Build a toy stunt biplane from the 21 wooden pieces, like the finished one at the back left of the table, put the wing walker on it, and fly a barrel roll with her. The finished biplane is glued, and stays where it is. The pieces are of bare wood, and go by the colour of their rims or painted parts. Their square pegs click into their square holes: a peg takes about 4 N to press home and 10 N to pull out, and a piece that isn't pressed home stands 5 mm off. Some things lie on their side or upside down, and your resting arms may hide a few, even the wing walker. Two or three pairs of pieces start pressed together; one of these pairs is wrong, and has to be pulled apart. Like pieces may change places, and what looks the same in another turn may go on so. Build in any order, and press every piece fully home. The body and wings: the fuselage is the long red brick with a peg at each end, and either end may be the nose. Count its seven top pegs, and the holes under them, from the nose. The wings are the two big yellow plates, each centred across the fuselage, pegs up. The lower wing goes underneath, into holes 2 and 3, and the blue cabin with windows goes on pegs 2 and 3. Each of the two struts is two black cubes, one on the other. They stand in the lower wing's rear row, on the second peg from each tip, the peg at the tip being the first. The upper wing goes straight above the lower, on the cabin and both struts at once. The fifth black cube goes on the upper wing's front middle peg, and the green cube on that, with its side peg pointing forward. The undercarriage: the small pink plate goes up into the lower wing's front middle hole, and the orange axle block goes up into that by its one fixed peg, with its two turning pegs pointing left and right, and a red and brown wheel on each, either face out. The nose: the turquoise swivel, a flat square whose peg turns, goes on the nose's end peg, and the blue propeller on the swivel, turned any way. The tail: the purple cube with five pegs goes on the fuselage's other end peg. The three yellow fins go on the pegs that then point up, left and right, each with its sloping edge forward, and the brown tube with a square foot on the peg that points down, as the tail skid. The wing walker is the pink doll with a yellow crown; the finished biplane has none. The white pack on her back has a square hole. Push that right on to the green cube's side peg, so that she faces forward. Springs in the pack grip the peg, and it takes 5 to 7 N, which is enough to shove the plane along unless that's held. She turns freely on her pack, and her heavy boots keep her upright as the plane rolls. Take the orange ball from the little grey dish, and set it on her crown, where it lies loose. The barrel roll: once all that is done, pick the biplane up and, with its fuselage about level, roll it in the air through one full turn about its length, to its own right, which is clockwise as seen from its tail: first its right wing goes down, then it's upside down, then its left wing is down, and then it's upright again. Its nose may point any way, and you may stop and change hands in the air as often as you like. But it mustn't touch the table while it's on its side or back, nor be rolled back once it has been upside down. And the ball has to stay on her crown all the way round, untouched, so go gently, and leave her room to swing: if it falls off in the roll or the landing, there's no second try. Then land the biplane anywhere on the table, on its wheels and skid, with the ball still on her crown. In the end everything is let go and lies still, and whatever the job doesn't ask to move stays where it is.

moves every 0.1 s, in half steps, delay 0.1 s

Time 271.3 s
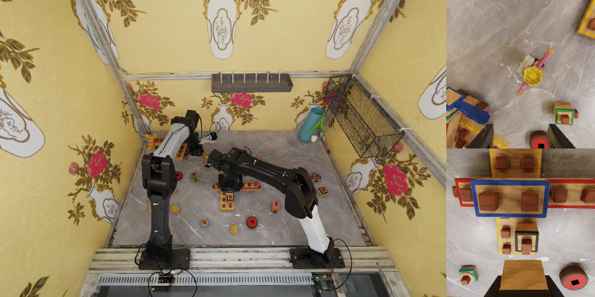C550 R504694353497600502600503499031 L466686407514596522531517406047

R506548501495502494490
R506552501495502494490
R506552501496502495490
R502546503
